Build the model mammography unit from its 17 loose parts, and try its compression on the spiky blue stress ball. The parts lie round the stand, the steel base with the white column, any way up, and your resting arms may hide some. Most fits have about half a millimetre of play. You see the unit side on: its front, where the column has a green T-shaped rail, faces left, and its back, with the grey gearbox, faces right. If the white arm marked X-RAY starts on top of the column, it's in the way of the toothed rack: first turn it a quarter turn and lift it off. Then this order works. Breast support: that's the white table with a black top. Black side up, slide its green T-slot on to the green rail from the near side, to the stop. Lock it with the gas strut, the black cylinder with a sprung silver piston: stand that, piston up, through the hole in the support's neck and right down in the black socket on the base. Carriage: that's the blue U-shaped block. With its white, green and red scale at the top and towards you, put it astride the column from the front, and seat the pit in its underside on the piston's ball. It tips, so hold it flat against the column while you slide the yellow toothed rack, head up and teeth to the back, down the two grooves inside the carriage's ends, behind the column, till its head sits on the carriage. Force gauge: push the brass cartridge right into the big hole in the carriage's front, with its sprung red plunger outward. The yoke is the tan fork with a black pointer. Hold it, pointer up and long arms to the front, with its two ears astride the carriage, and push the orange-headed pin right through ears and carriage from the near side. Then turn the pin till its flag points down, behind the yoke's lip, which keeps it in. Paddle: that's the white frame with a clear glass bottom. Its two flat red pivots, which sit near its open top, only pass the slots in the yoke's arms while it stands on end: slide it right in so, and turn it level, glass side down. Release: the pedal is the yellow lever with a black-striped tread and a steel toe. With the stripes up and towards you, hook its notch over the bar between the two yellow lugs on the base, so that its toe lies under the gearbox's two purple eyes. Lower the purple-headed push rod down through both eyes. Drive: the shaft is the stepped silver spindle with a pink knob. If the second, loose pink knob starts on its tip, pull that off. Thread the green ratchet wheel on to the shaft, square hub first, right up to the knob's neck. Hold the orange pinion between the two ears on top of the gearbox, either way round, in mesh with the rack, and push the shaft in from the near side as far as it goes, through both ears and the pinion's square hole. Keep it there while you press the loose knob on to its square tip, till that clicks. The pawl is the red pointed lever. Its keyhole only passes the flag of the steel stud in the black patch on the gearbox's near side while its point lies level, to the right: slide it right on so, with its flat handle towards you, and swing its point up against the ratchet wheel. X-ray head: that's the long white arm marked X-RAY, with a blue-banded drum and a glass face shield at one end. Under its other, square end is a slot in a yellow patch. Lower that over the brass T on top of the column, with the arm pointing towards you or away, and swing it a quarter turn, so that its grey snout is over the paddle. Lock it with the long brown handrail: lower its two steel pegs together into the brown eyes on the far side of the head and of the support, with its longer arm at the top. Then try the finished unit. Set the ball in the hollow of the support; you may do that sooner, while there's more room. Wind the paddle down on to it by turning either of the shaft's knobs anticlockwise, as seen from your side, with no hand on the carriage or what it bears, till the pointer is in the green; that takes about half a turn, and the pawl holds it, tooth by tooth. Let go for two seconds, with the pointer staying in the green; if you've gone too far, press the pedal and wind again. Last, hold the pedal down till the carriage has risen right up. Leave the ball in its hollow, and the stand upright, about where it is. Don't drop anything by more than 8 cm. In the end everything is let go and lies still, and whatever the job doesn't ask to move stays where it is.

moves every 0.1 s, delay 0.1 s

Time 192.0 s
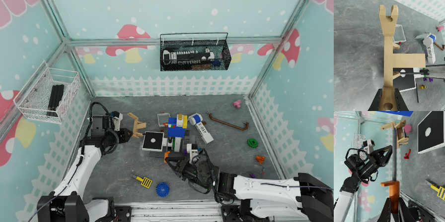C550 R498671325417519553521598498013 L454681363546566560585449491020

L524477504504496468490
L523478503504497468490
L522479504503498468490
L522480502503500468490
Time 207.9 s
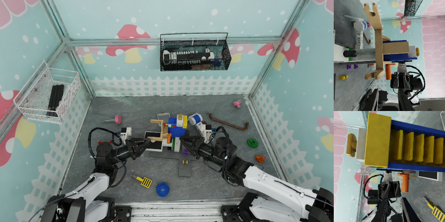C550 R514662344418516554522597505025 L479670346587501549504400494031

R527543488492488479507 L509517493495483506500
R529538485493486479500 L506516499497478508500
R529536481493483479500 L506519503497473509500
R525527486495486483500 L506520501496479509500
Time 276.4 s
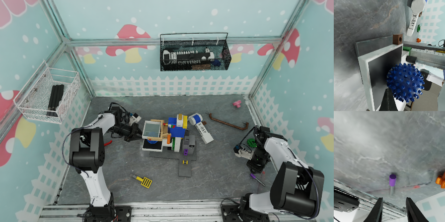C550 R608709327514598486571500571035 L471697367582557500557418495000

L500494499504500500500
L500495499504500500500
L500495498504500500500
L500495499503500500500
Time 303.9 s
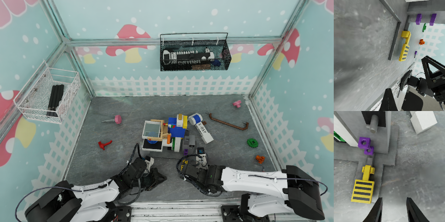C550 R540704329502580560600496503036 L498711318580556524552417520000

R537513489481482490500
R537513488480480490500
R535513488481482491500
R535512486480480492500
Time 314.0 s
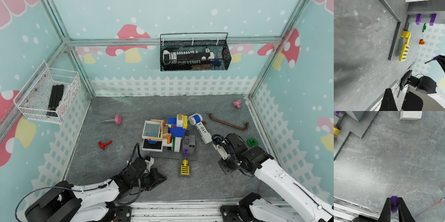C550 R566692330499594535587484547013 L498711318580556524552417520000

R471484526522515509490
R469484526523516509490
R463484524526515510490
R462484524527516511490
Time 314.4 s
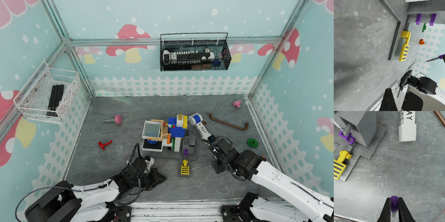C550 R556689334498586551591480537013 L498711318580556524552417520000

R464485524528517513490
R466487523528517513490
R466489523528517514490
R466489523529516515490
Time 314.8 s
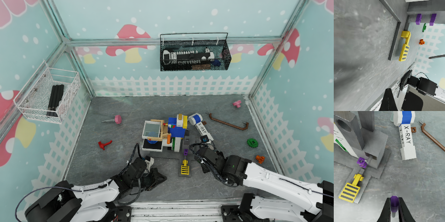C550 R545686337498572569595479524013 L498711318580556524552417520000

R466490525529515516490
R467490525529514516490
R476489521523512514490
R479489519522511513490
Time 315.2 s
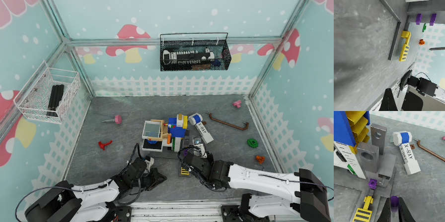C550 R535686343500555583598483511013 L498711318580556524552417520000

R483490518520510512490
R483494517519509511490
R487496513515507509490
R490495511514507508490
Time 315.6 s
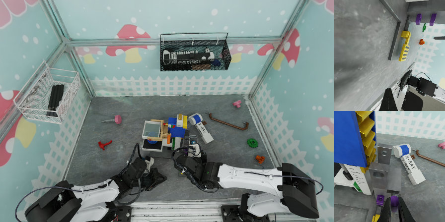C550 R530685347503542591599489502013 L498711318580556524552417520000

R492495510513507507490
R493497509513507506490
R493499509512506505490
R494499508512506505490
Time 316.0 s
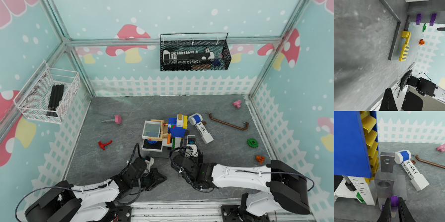C550 R527684350506534594600493496013 L498711318580556524552417520000

R494499508511506505490
R497499505509505504490
R499498503507504504490
R500498501505503503490
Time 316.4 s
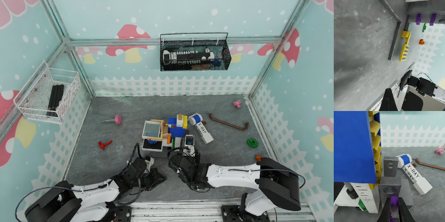C550 R525684352509528596600496492013 L498711318580556524552417520000

R501499501504502502490
R501500501504502502490
R499502499503502503490
R498504497501502505490
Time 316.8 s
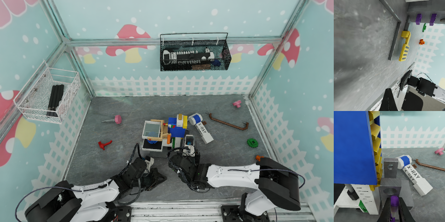C550 R525684353509526596600496492013 L498711318580556524552417520000

R498504497500501504490
R498502498500500504490
R498501499
R498501499
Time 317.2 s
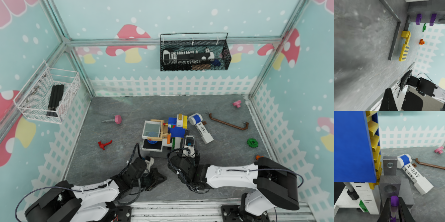C550 R525685352509526596600498491013 L498711318580556524552417520000

R498501499
R498501499
R498501499
hold
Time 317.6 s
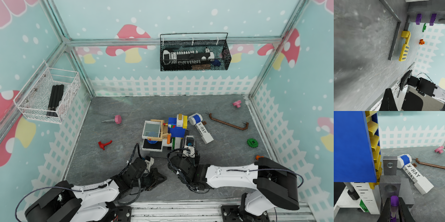C550 R525685352509526596600499491013 L498711318580556524552417520000

hold
hold
hold
hold
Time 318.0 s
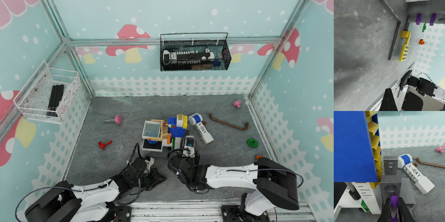C550 R525685352509526596600501491013 L498711318580556524552417520000

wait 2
R500502500
R501503500500500500490
R500504500
R500505501
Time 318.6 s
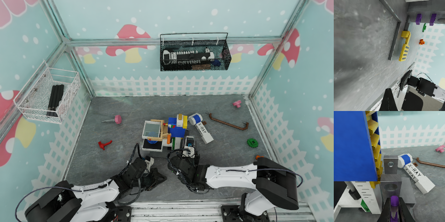C550 R525685352509526596600501491013 L498711318580556524552417520000

R500504501
R500505501
R500505501
R500506501
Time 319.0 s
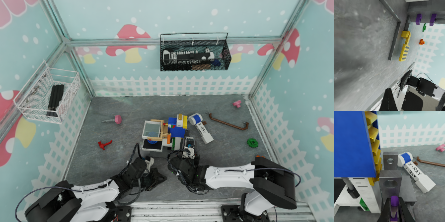C550 R525687352509526596600501491013 L498711318580556524552417520000

R500504501
hold
hold
hold
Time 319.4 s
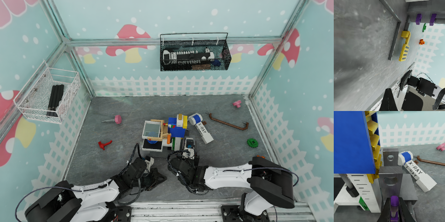C550 R525689352509526596600501491013 L498711318580556524552417520000

hold
R500506501500500499509
R500511501
R500513501
R500511501
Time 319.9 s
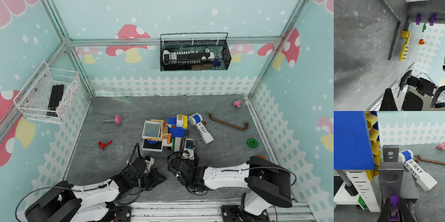C550 R525691352509526596600500491013 L498711318580556524552417520000

R500508501
R500508501
R500507501
R500506501
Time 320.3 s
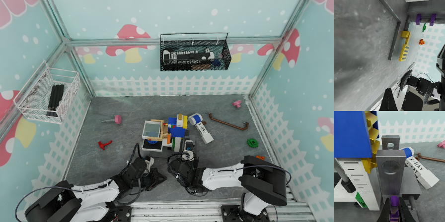C550 R525694352509526596600500491013 L498711318580556524552417520000

R500506501
R500504501
R500503501
hold
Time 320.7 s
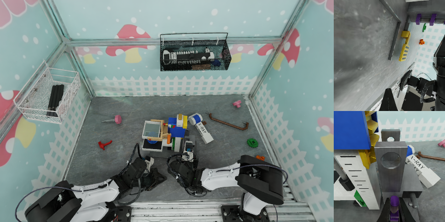C550 R525696352509525596600501491013 L498711318580556524552417520000

hold
R500504501
R501506502
R501509502
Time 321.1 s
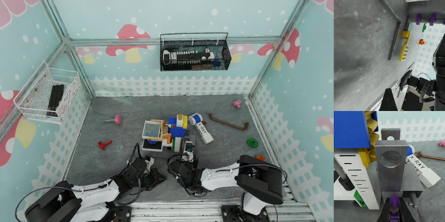C550 R525696352509525596600501491013 L498711318580556524552417520000

R500508501
R499508501
R500508501
R500506501
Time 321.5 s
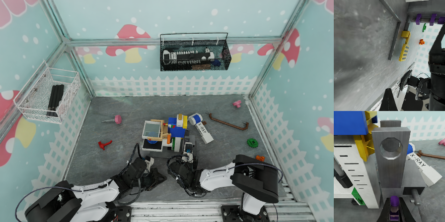C550 R525699352509525596600501491014 L498711318580556524552417520000

R500504501
R500502500
hold
hold
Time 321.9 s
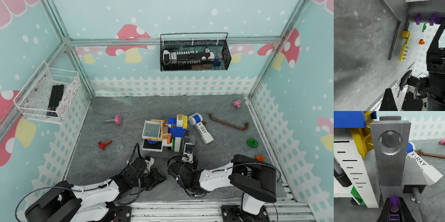C550 R525700352509525596600501491014 L498711318580556524552417520000

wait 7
R499501500499500499514
R499501500499500499508
hold
hold
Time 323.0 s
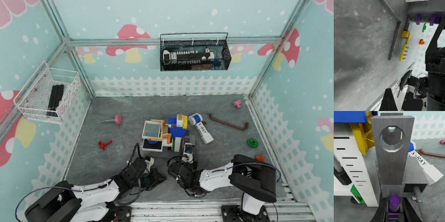C550 R525700352508526596600500492023 L498711318580556524552417520000

R499498501
R499498501
R499497501
R499497501
